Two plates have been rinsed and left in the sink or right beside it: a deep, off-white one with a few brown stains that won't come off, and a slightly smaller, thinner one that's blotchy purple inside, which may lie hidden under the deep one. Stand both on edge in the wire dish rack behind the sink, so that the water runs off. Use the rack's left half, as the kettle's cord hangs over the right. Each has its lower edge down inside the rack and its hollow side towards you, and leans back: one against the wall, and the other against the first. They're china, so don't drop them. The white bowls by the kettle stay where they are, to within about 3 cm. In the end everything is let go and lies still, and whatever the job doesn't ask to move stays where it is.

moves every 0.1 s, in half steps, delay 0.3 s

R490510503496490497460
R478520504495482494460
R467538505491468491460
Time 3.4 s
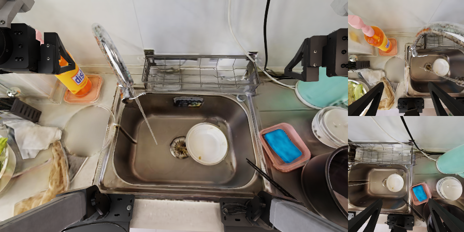C564 R573564306498588548600502499092 L438564311502588548600499498092

R463554507488460488479
R467560505488454484489
R467564505489450483500
R470568503489448481500
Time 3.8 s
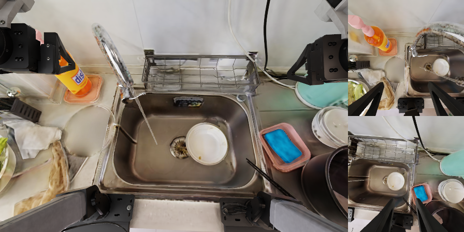C564 R569568306495590544600501509038 L438564311502588548600499498092

R474570502489446481500
R477570498490446480500
R479574497489444481500
R481576494489444481500
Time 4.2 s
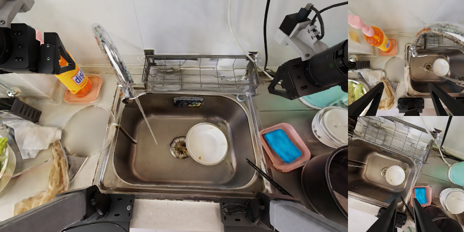C564 R563579305491593535595497532032 L438564311502588548600499498092

R481574494489444481500
R481576489489444481500
R483576488489442481500
R485578487489444481500
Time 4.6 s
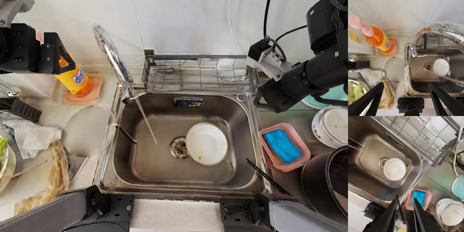C564 R560591304491596525583494556032 L438564311502588548600499498092

R485578487487444482500
R483578488487444482500
R483578488487442482500
R484578486487442482500
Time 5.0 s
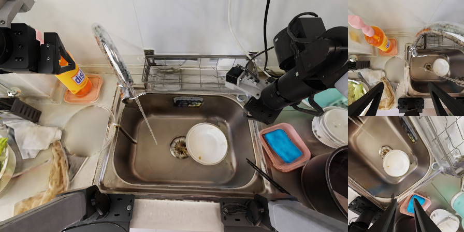C564 R556603301493598516564493576032 L438564311502588548600499498092

R484578486487444482500
R484576486485444483500
R482576486485444483500
R481574489485444483500
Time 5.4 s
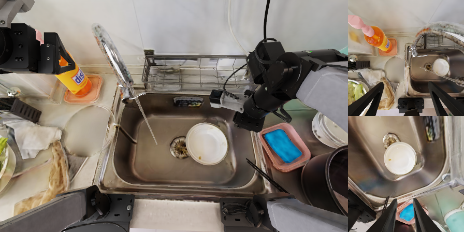C564 R553615299497600507540495591032 L438564311502588548600499498092

R480572487484444481500
R479570490484446481500
R478570491482446482500
R477568494482446482500
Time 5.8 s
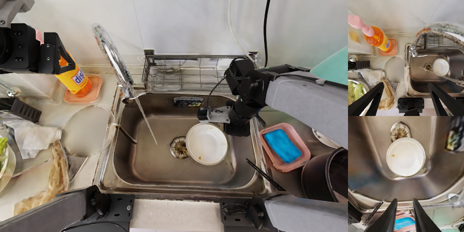C564 R548627298503600500514499599032 L438564311502588548600499498092

R477568494481446480500
R472562498481446480500
R469558504481446480500
R464550518484446481500
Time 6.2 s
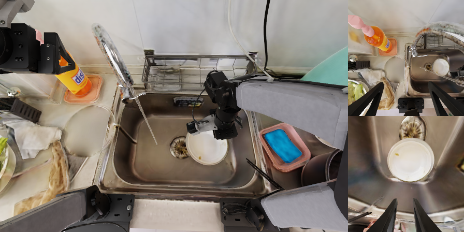C564 R543639298511599495488507599032 L438564311502588548600499498092

R460546527485446483500
R458544527482444482500
R455544527481444480500
R453544527479446479500
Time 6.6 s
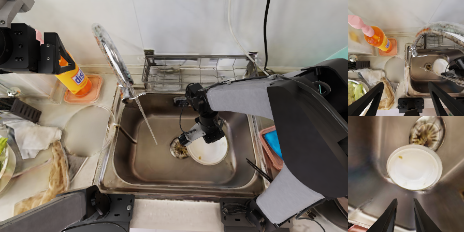C564 R536650299522597490463517591032 L438564311502588548600499498092

R455540527478446477500
R478524511479460479500
R489518501476464478500
R496516497474466475500
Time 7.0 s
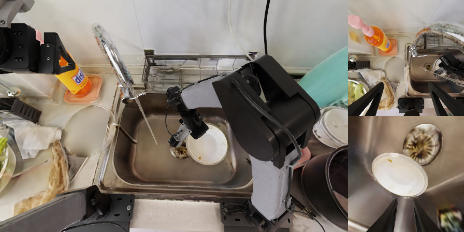C564 R525659306529595494442523578032 L438564311502588548600499498092

R491520500474466475500
R501516488475472477500
R512514479475476477500
R520512477476480478500
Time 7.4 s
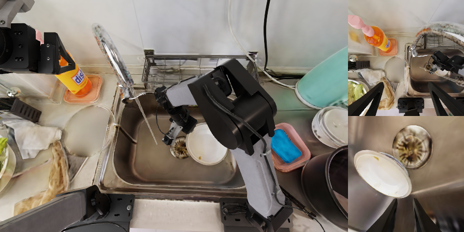C564 R518664313533594497431527567032 L438564311502588548600499498092

R519514480479482479500
R520514481480484481500
R521510483482486482500
R519510484482486482500
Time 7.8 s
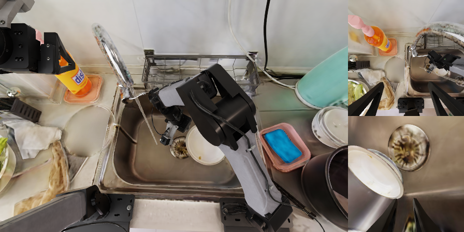C564 R514668315537593497426532559032 L438564311502588548600499498092

R520508486482488482500
R518510487483488484500
R520506486485490483500
R522500482486492485500
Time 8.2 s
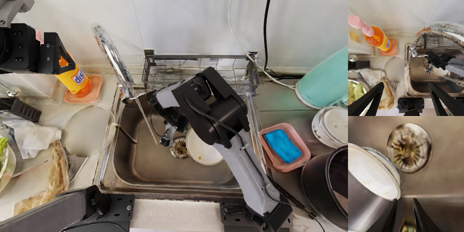C564 R513671315539592497423535554032 L438564311502588548600499498092

R524496481486494485500
R526496481486494485500
R526496481486496485500
R526496481486496485500
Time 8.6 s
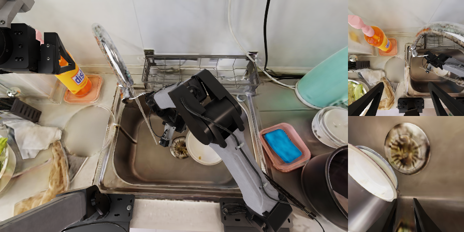C564 R512672316540591497422536551032 L438564311502588548600499498092

R526496481487496486500
R526496481487496486500
R526496481487496486500
R526496481487496486500
R525496479487496486500
R526496481487496486500
R525496479487498486500
R523496480487498486500
R525496474486492485500
R527494469485486483500
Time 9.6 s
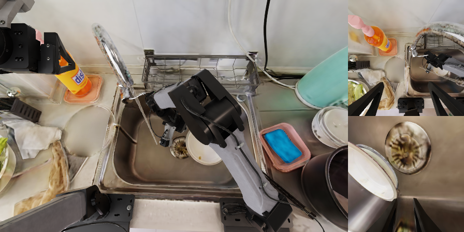C564 R512672316541591498422536550032 L438564311502588548600499498092

R528494462486482480500
R531492458485480478500
R531492454485480478500
R527490455486480480500
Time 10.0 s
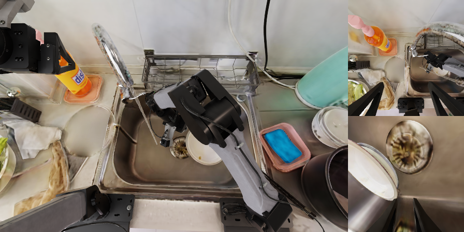C564 R513672316542591498421538549032 L438564311502588548600499498092

R526488458487480482500
R523486469488484486500
R518484478492488488500
R514482487494492492500
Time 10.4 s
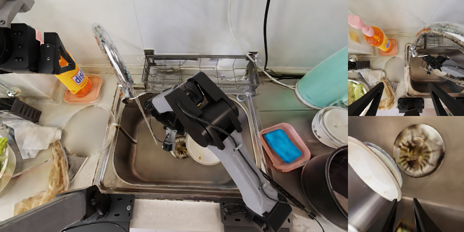C564 R515673312547588499420544541032 L438564311502588548600499498092

R514482487494494492500
R513482485494494492500
R513482485494494492500
R513482485494494492500
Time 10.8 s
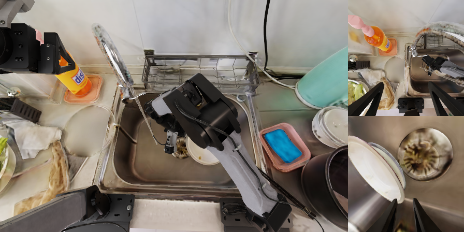C564 R516673311549587499419546537032 L438564311502588548600499498092

R513482485494496492500
R513482485494496492500
R513482485496496491500
R513482485496496491500
R513482485494496492500
R513482485494496492500
R521494483494496492510
R529504481494494492510
R533514481494494492505
R534518483494494492500
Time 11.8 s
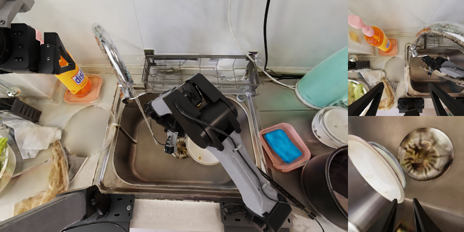C564 R516673311549587499419546537034 L438564311502588548600499498092

R526514489496496493500
R528514489495496494500
R531516487494498492500
R534518483493498490500
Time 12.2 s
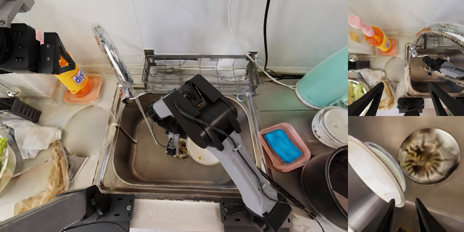C564 R517676310549587501418546535042 L438564311502588548600499498092

R531516482493498490500
R532520480490498489500
R536522478490498489500
R536520478490498489500
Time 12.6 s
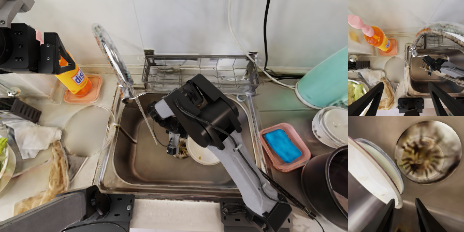C564 R517677312547588503418543536042 L438564311502588548600499498092

R533514477490498489500
R529510477490498489500
R529508477489498487500
R530508474489498487500
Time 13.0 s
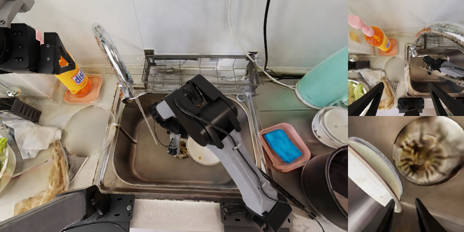C564 R518679312547588503417543537042 L438564311502588548600499498092

R531506476489498487500
R529504477489498487500
R529504477489498487500
R529504477489498487500
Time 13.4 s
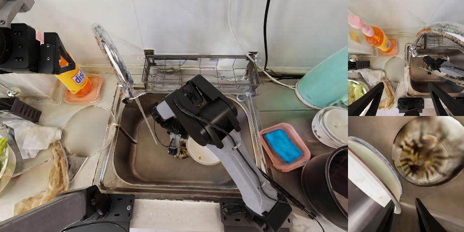C564 R518680312547588503417543537042 L438564311502588548600499498092

R529504477489498487500
R529504477489498487500
R526504476490498489500
R523500480491498491500
R518496482492500493500
R514496487493500495500
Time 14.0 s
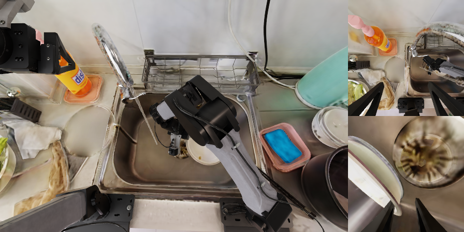C564 R519681311549587503418544536042 L438564311502588548600499498092

R512496488493500495500
R512496488493500495500
R512496488493500495500
R512496488494500496500
R510496488494500496500
R509496491494500496500
R508496489496500495500
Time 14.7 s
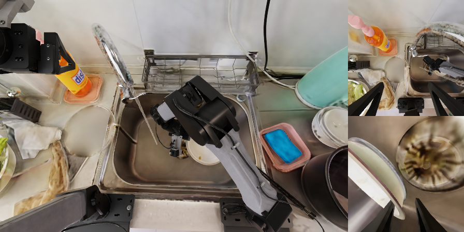C564 R520681310550587502419546535042 L438564311502588548600499498092

R506496490
R505496493
R505496493
R505498493
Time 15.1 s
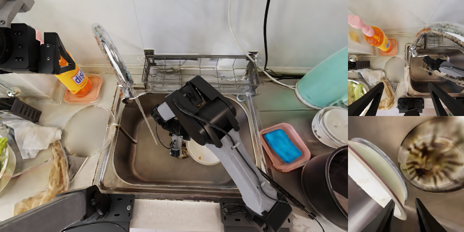C564 R521681310550586501419547535042 L438564311502588548600499498092

R505498493
R505498493
R505496493
R504496494
R505498493
R504496494
R504496494
R503488492496500497492
R503478492495502498492
R503478492495502498462
R500480496497502499466
R497482499498502501487
R499482498498500501491
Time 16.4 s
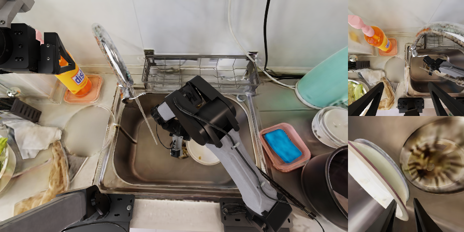C564 R522681309552586500419548534024 L438564311502588548600499498092

R499482498498500501491
R499482498498500501491
R500458491501506502491
R503436483504512505491
R498422479512520512491
R487412482519528520491
R476412496528534529491
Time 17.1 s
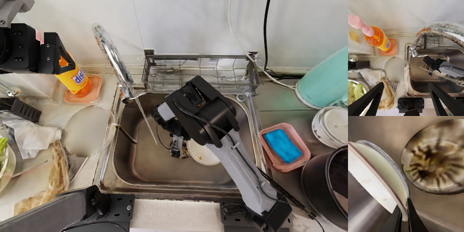C564 R522680308552585499420549534010 L438564311502588548600499498092

R471416505530536534491
R471416510530540539491
R472416516528542540491
R473410522527544540491
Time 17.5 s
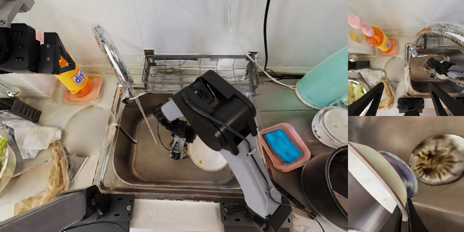C564 R523671304545589499421541546010 L438564311502588548600499498092

R470408526526544543491
R471402528524544544491
R472398529522544545491
R472392534518544547491
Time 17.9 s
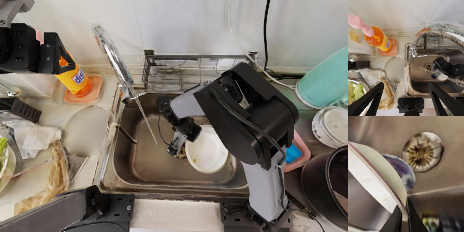C564 R522660305531595503427522564010 L438564311502588548600499498092

R474390533517544548491
R477386529513544549491
R477380529511544550491
R472374534509544551491
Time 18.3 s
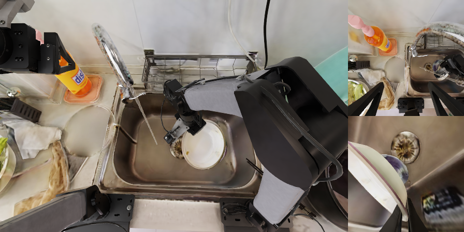C564 R521648310515598508440502580010 L438564311502588548600499498092

R468368543510542553491
R463358552514542556491
R460352555516542559491
R462350554517542561491
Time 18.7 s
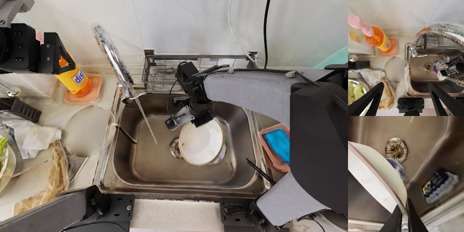C564 R523636314502600509459492591010 L438564311502588548600499498092

R460348555515542562491
R461346557516542564491
R459342558517542565491
R458368545518530554491
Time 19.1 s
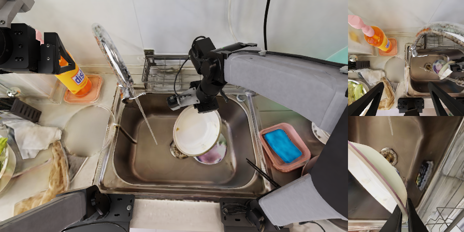C564 R523623320487598513481484597010 L438564311502588548600499498092

R458362545518528556491
R458356550520530559491
R458366545519524553491
R459356553524528557491
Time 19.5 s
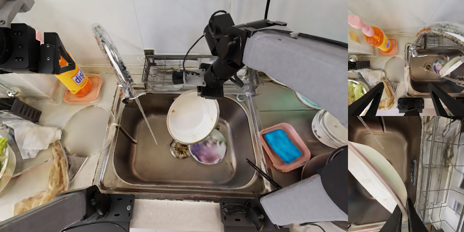C564 R524612326475595518504482598010 L438564311502588548600499498092

R458346559526530561491
R458358550525524555491
R457348557528526557491
R455364544529516550491
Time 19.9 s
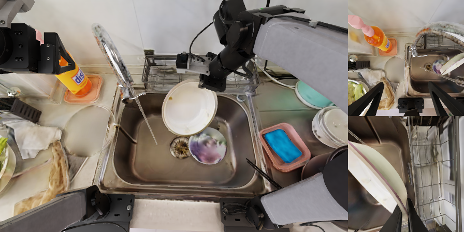C564 R525605330467592521520485597010 L438564311502588548600499498092

R455352553530522557491
R458360550534514550491
R457362548535508545491
R455350558540514549491
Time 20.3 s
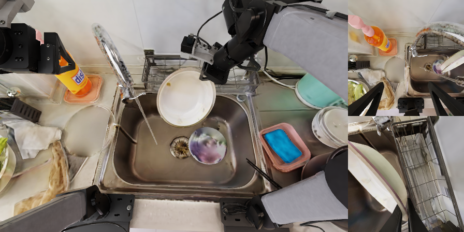C564 R525600333462589525535489593010 L438564311502588548600499498092

R456356555539510548491
R455360553540508545491
R456364546542502540491
R454368543543498537491
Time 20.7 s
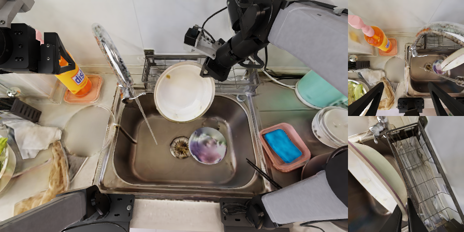C564 R525597335459587528545493589010 L438564311502588548600499498092

R457350557545508547491
R457350557545508547491
R456352555546504544491
R456356546546500540491
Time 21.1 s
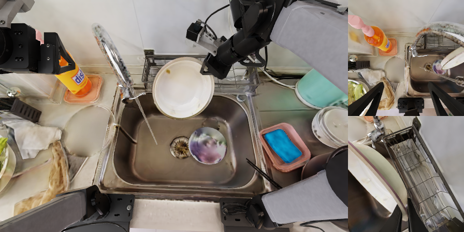C564 R525596336458586529549495587010 L438564311502588548600499498092

R455358540544496536491
R455360540544494536491
R455360540546494535491
R455360540546494535491
